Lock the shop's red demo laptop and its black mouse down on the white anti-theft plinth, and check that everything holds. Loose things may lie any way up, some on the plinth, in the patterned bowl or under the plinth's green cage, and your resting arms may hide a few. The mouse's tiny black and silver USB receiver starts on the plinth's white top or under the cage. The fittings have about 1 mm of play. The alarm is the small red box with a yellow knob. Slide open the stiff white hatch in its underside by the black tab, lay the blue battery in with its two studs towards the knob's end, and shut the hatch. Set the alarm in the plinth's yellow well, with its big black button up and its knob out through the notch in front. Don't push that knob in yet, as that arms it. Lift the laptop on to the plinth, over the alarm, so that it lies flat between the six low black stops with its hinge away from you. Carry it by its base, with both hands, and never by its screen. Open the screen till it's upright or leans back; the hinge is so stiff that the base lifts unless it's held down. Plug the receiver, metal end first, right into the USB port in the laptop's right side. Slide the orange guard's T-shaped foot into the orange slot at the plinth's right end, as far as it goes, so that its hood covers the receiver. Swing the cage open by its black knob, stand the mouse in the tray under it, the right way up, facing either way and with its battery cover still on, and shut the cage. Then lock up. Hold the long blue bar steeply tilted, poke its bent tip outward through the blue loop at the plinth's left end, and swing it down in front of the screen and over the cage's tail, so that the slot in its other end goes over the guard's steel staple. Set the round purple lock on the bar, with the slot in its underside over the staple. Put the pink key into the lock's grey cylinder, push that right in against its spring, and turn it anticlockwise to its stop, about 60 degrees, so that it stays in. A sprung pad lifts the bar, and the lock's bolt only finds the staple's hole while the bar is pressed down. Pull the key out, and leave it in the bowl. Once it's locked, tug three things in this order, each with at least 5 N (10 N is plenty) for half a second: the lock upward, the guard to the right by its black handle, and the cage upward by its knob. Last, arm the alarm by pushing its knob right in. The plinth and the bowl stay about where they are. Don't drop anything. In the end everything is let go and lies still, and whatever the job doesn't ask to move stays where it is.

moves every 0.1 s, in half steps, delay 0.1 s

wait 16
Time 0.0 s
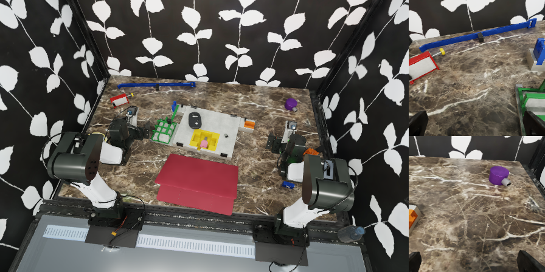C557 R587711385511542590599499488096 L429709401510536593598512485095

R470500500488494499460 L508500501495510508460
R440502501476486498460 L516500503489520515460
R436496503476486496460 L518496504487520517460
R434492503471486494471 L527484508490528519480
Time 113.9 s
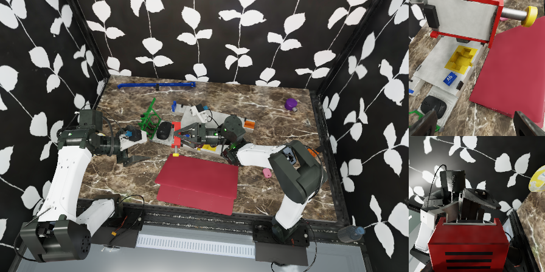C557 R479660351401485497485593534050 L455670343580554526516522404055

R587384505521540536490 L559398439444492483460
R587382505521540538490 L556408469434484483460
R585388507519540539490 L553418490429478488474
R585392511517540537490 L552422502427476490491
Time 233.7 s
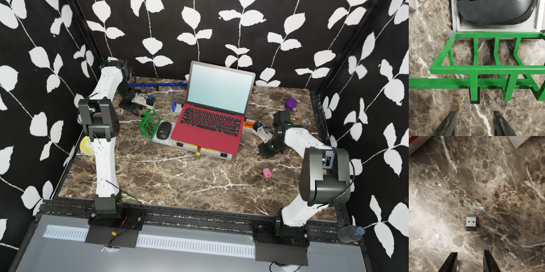C557 R566720367484596523582500557027 L428711413521597494474500403036

L502498502
hold
hold
hold
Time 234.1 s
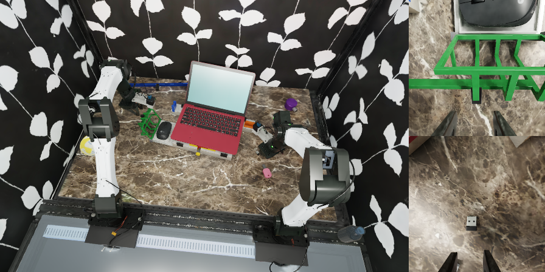C557 R566720367484596523582500557027 L428711413522597495474501403036

L506516500
L512534497
L516546497
L518546503
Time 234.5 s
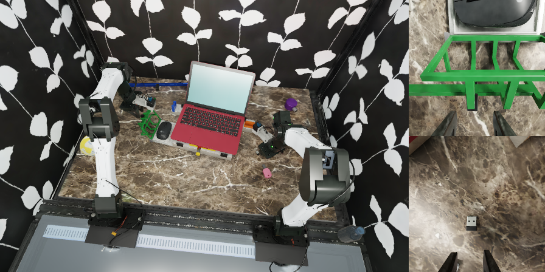C557 R566720367484596523582500557027 L428717411523597490474496403036

L517524513510502501500
L517510517512500501500
L513494517512500501500
L511490511510500501500
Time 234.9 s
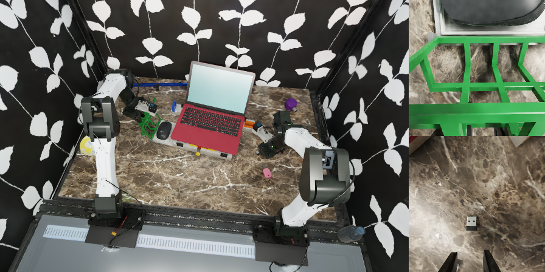C557 R566720367484596523582500557027 L429722411523597491474497404036

L511484509508500501495
L511482507508500501495
L510482505506500501494
L510482505506500501494
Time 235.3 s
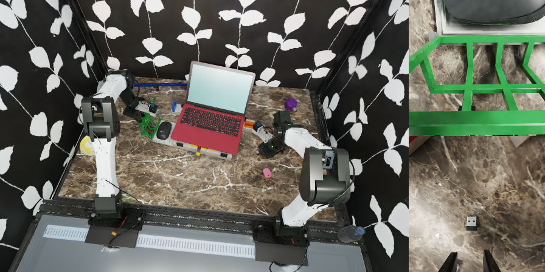C557 R566720367484596523582500557027 L430723412523597492474498404030

L508480505506500501494
L504482504506498501494
L500484504504498500494
L496492502502498500494
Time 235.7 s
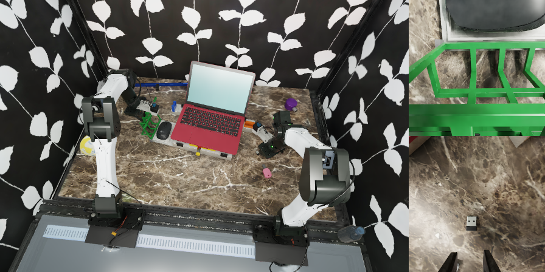C557 R566720367484596523582500557027 L431721412522597494474500404021

L496498502500500500494
L496502500500500500494
L496502500500500500494
L496502500500500500495
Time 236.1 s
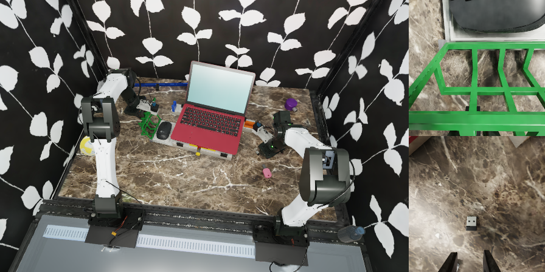C557 R566720367484596523582500557027 L431720412522597495474501404013

hold
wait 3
L506490496500500502500
L514480495500500504500
L517470493500500506500
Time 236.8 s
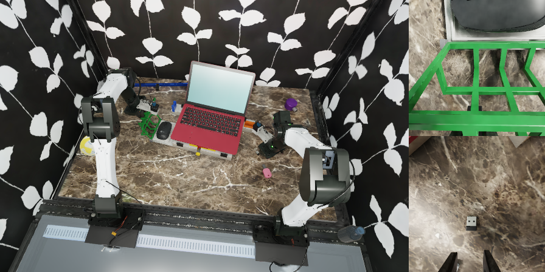C557 R566720367484596523582500557027 L431720413522597495474501403012

L523462490501500508500
L531456489501500508500
L537452487500500506500
L545450486502500504500
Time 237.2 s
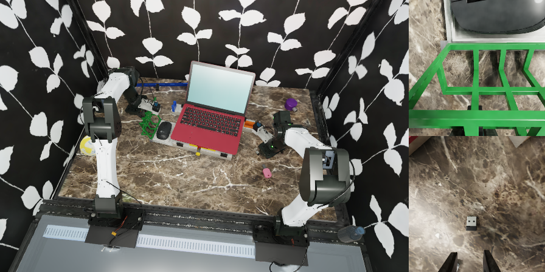C557 R566720367484596523582500557027 L433718412516599495474500403012

L549452484
L553456484502500502500
L553462484
L553466484502500502500
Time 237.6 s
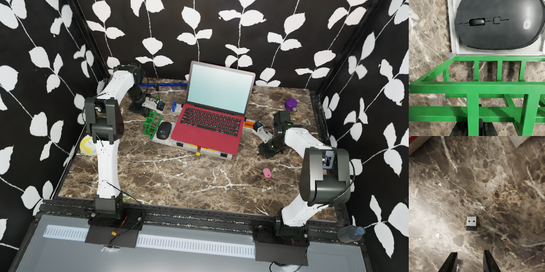C557 R566720367484596523582500557027 L437714411512599497474500403012

L555470483500500502500
L559474483
L559478483500500500500
L559482483502500500500
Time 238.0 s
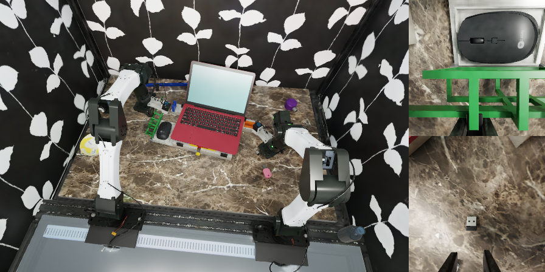C557 R566720367484596523582500557027 L443712410508600498474500403012

L561486483502500500500
L563492483502500500500
L561496483502500500500
L559500483502500500500
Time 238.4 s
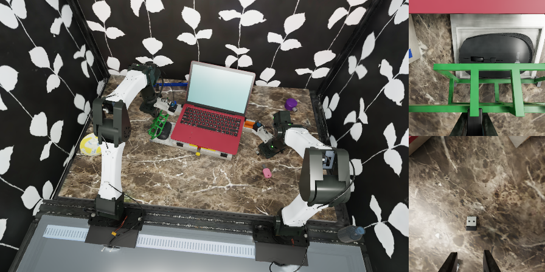C557 R566720367484596523582500557027 L449711408505600498474500403012

L557504485502500500500
L555508485502500500500
L555512485502500500500
L553516486
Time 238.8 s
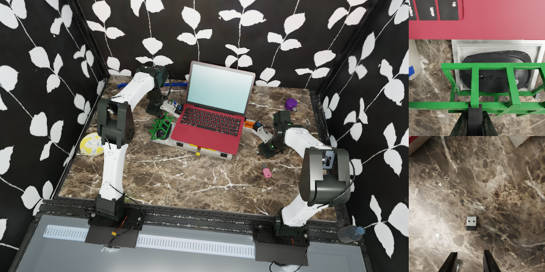C557 R566720367484596523582500557027 L454712406502600500474500403012

L547516488502500500500
L541516489
L535516489
L537518489500500498500
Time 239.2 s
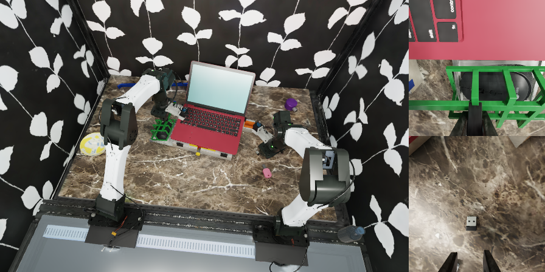C557 R566720367484596523582500557027 L458714405499600501474500403012

L535518489
L535518491
L535520489500500496500
L533518491
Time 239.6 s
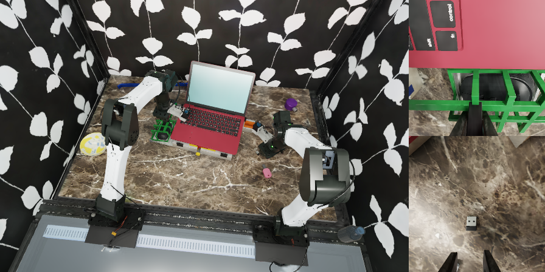C557 R566720367484596523582500557027 L459715405497600502474501403012

L531516491
L525510492498500494500
L525510492498500494500
L525510492498500494500
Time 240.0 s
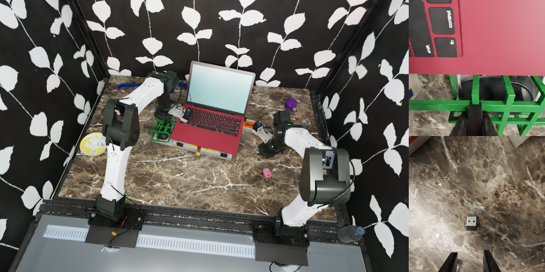C557 R566720367484596523582500557027 L460716405497600502474501403012

L525510492498500494500
L523508492498500494500
L520506494498500494500
L518504495498500494500
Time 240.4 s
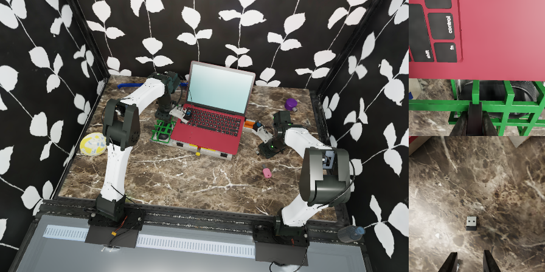C557 R566720367484596523582500557027 L461717405497600502474501403012

L516504495498500494500
L516502495498502494500
L516502495498502494500
L514502495498502494500
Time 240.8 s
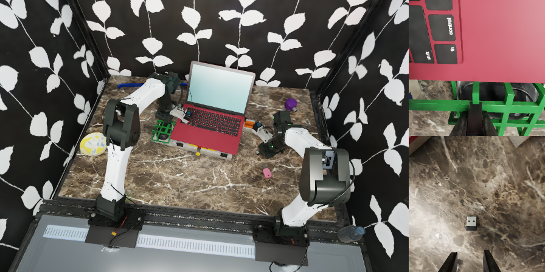C557 R566720367484596523582500557027 L461717405497600502475501403012

L514502495
L514502497
L514500497
L512500497
L512500497
L510498497
L508496497
L508496497
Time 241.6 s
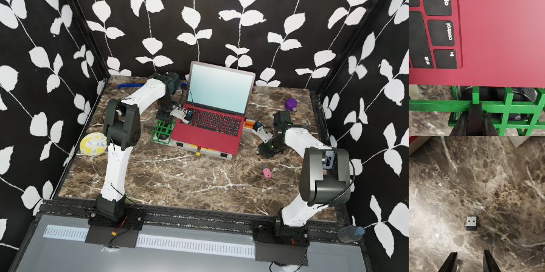C557 R566720367484596523582500557027 L462718404497600502475501403012

L508496497
L508496497
L508496497
L508496497
L508496497
L508496497
L508496497
L508496497498502496524
L508496497498502496524
L488496505502500506515
L450498522507494515500
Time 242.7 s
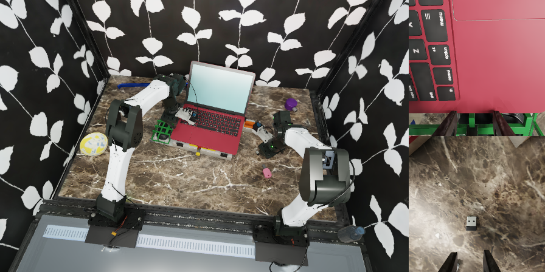C557 R566720367484596523582500557027 L472717400508600497470500405035

L436500529508492519500
L442500525508494519500
R496514502 L463470515507494517500
R493526507502498502500 L484442505505492516500
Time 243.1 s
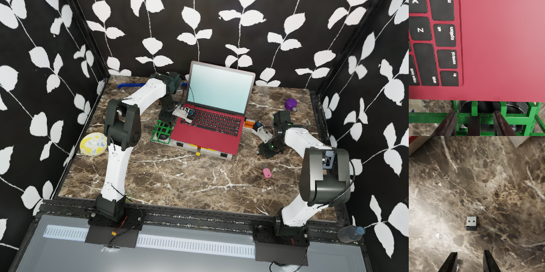C557 R566720367484596523583500557027 L465716403505600499476500403036

R491534507 L494432500505490512500
R490552505 L505452492501476512500
R488568501 L512482475495464512500
R488566497494500502500 L520498472493454511495
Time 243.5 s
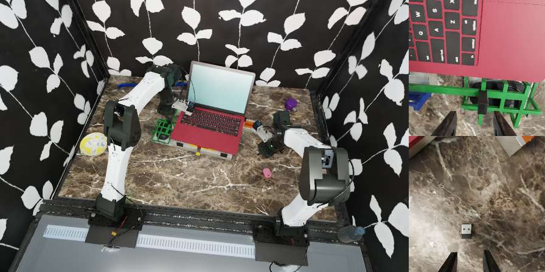C557 R566723370484595526582498557027 L466706404504600502485503401036

R490552497 L524506476495448510495
R494534497 L523508484499444508494
R494526495 L523510486499442508494
R495526488494500502500 L523510488501440508494
